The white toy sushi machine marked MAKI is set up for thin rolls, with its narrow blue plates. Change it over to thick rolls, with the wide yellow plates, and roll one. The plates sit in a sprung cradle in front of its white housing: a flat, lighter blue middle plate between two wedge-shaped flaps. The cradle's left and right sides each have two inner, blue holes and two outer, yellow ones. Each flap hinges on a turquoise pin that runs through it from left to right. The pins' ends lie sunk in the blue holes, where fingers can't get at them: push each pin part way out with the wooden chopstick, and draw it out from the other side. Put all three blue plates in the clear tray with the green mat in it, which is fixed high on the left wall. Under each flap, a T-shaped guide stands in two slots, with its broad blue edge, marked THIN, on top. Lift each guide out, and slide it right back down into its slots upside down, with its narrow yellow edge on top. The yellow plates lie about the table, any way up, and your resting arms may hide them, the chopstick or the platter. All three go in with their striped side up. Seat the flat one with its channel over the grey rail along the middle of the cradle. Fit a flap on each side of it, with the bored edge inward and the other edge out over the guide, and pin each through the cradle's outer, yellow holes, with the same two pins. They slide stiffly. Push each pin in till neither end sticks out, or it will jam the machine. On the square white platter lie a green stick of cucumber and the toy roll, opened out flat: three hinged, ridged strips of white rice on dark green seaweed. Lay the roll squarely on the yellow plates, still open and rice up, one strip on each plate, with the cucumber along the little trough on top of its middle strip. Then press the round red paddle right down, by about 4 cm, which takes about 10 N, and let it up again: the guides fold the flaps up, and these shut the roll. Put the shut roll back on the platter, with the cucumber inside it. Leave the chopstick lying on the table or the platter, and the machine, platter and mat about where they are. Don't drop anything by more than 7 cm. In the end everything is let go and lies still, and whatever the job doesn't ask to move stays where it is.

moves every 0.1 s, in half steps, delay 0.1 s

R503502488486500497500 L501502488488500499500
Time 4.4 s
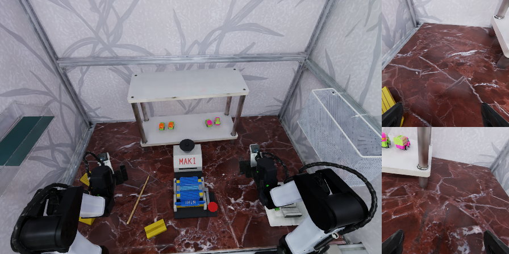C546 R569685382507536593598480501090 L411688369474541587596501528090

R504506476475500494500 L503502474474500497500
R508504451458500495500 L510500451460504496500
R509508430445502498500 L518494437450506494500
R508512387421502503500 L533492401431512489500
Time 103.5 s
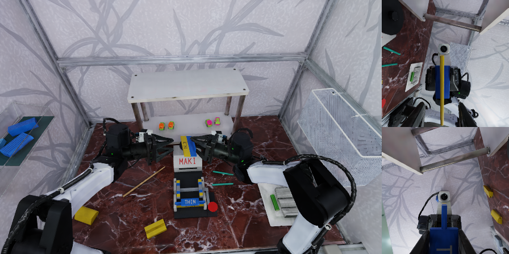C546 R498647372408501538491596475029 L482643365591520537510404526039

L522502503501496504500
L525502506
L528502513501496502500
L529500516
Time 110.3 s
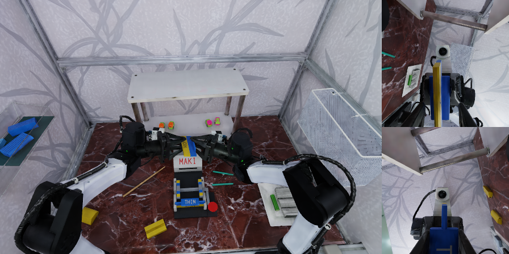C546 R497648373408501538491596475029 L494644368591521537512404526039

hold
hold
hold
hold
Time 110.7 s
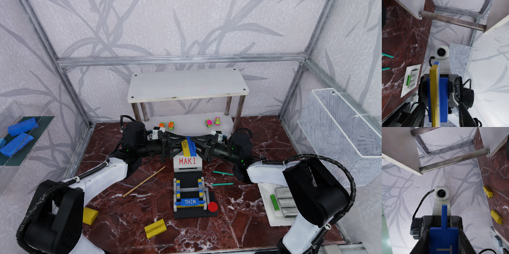C546 R497648373408501538491596475029 L494644369591520537511404526039

L500502500500500502461
L500502500500500502461
L498502500500500502483
R499506498 L498496500500500500495
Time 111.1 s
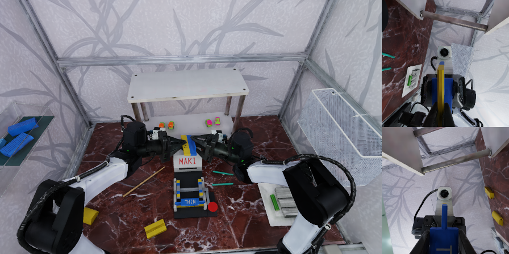C546 R498647373408500539490596476030 L494645369591521537512404526006

R499506498 L498496500500500500495
R499506498 L498496500500500500495
R499506498 L498496500
R499506498 L498496500
R500506500 L498496500
R500506500 L498496500
R500506498 L500496498
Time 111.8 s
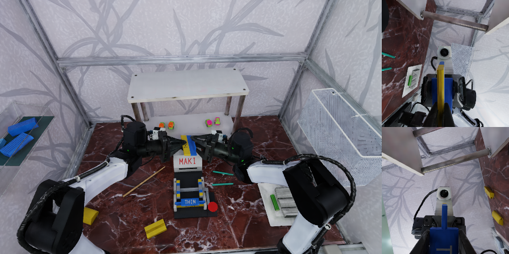C546 R498647373408501539490596475030 L494645369591521536512404526006

R500504500 L500496498
R500504500 L500496498
R500504500 L500494500
L500494500
L500494498
L500494500
L500494500
L500494500
L500494498
L500494498
L500494500
L500494500
R500502500500500498517 L500494500
R502502500500500498517 L500494498
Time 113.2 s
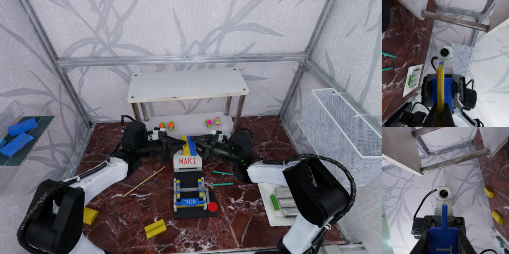C546 R498647373408501539491596475031 L494645369591522536512404527006

R500500500498500500512 L500494500
R500492498
R500490498497500505500
R502490500497500505500
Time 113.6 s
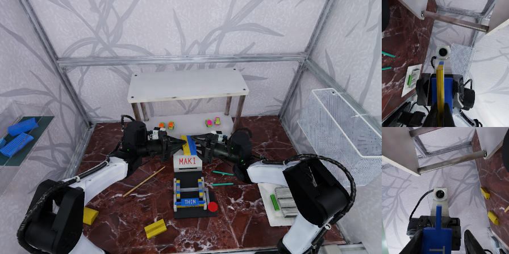C546 R498649373408503539493597476045 L494645369591522536512405528006

R502490500
R500492498
R522492485499496504500
R544492472501494502500
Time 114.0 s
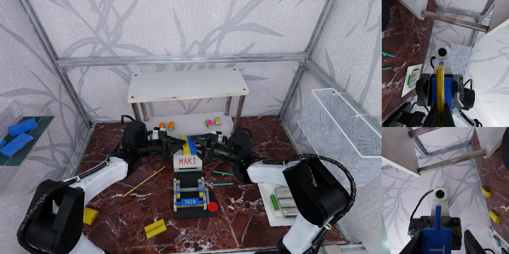C546 R498649373408503538492596473045 L494645369591522536512405528006

R565504463501494496500
R572518460501492490500 L495498505
R563540456505486470500 L498524493513512514495
R556554450512478453500 L499558479521530530495
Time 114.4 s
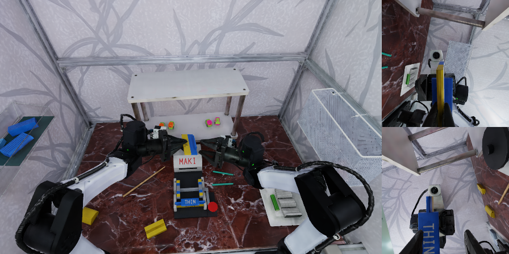C546 R508651368408507538495595470045 L495642368592519535511403523006

R559552439524468436500 L502582468530548545495
R570556429529460425500 L502600459534562554495
R575540432537456419500 L501614455533570558495
R579530431540452417500 L499620446530576559495
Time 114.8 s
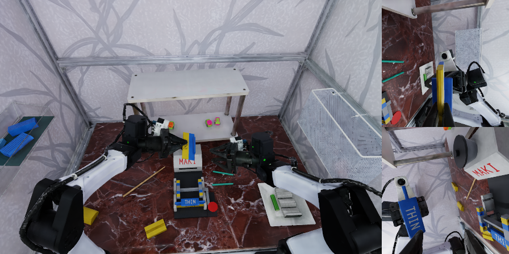C546 R519657362410531531526595480045 L495644367593529524531405494006

R582532436539454413500 L495616445530576559495
R587536444539458411500 L494610443532576562495
R590536453540460409500 L491608446531574564495
R594530462540464407500 L492610449533574566495
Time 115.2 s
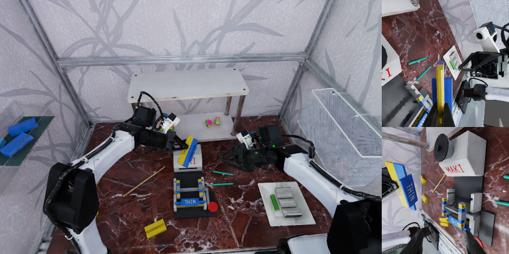C546 R530658357421556526558581503045 L496650367588546509546421460006

R595524468540466407500 L491612454532572568495
R596518473542468409500 L486612457534570570495
R588514477538470417500 L483608461534568570495
R575510480534472424500 L485604463534566570495
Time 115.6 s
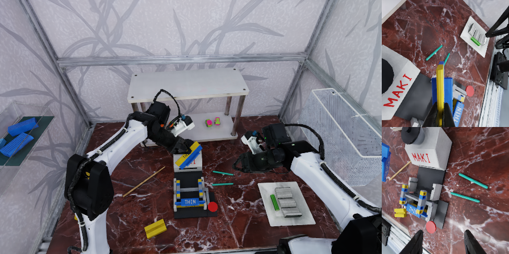C546 R545662352451581531586541529045 L498658367571571501543458420006

R559510480526476437500 L485600463530560568495
R549514477520480447500 L483598463526556567495
R536516478512486460500 L483592461518548560495
R525514482507488471500 L482584465511540552495
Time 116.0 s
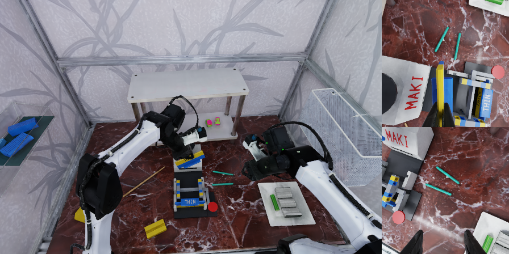C546 R553663349472588539590510542045 L500665365551586505524492403006

R513508491504490483500 L482576465502528542495
R507506496502494490500 L482570465495520536495
R503504497500496494500 L480566466487512528495
R500502498499496496500 L480562466481506524495
